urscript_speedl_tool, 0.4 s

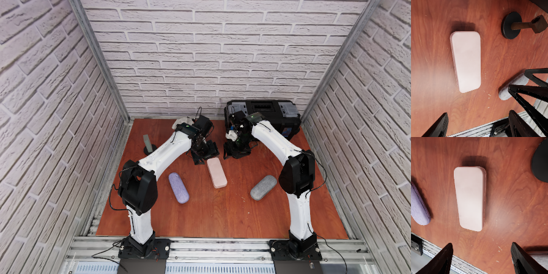R 138 756 483, -30 95 -8, 92 31 26, 69. L 33 725 453, 40 91 11, 88 -42 23, 70. Camera 900, 1 78 62, 100 -2 0

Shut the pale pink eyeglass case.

halt
